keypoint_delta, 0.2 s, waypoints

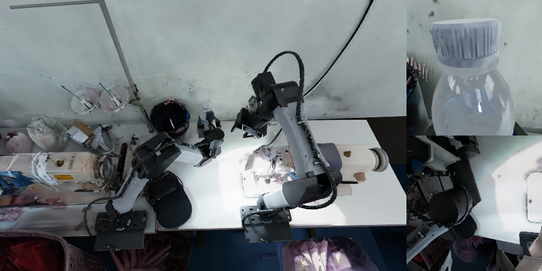R 127 639 418, -42 90 8, 88 43 -19, 48. L 15 793 603, -17 5 98, 99 2 17, 59. Camera 924, 0 84 54, 100 0 0

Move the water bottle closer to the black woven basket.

R500500500496498501504502499 L498525503483507499505506500
